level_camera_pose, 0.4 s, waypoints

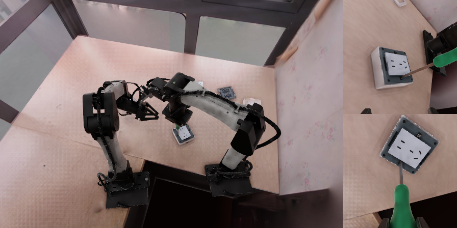R 10 680 330, 2 100 -2, 85 -2 -53, 25. L -90 738 398, 91 36 -19, 11 -66 -74, 50. Camera 865, -2 88 48, 100 2 0
R502670333502600498585498447025 L478685350591536481511434426050

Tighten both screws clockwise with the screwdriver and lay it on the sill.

R502673333505600497545495411000
